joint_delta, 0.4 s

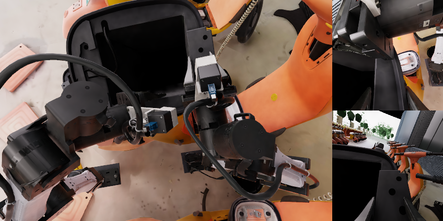R joints 65 64 97 -25 66 -24, 231 -123 996, 100 -1 6, -3 -96 28, 38. L joints -53 86 133 -74 19 37, 158 -38 934, 25 -87 -41, -90 -6 -42, 46. Camera 51 2 1321, 24 -11 -96, -15 -98 8

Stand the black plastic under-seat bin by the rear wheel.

R537523527556476454534 L503483508522507491455
